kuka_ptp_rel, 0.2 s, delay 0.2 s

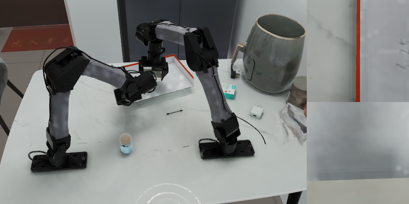R joints 34 123 110 -73 -3 36, 354 -60 94, 2 9 -100, -4 -100 -9, 78. L joints -61 104 61 -32 -46 -71, 282 63 65, 72 20 -66, 28 -96 2, 3. Camera -735 3 967, 73 -4 -68, -8 -100 -2

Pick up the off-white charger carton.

R: PTP_REL {A1 0.12, A2 -0.41, A3 -0.60, A4 0.51, A5 0.25, A6 0.08}
R: GRIP(75.7)
L: PTP_REL {A1 0.01, A2 -0.04, A3 -0.06, A4 0.02, A5 0.00, A6 0.00}
L: GRIP(0.9)
